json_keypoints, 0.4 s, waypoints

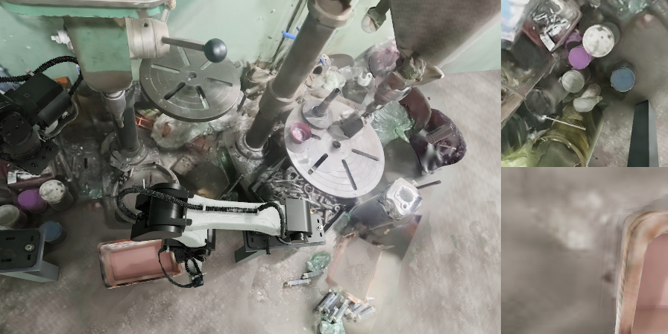R 18 -100 58, -2 13 -99, -18 98 13, 44. L 184 240 448, 24 20 -95, -49 -82 -30, 35. Camera -127 -9 1100, 38 -30 -88, -12 -95 27
{"right": {"points": [19.5, -115.5, 176.8, 23.1, -131.1, 53.7, 11.9, -68.6, 62.0]}, "left": {"points": [156.0, 215.6, 562.2, 171.1, 217.2, 440.1, 197.8, 262.4, 456.3]}}

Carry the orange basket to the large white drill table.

{"right": {"points": [19.7, -104.3, 120.9, 22.0, -117.7, -2.6, 11.9, -55.3, 7.0]}, "left": {"points": [156.0, 215.6, 562.2, 171.4, 217.7, 440.2, 197.6, 261.9, 456.1]}}
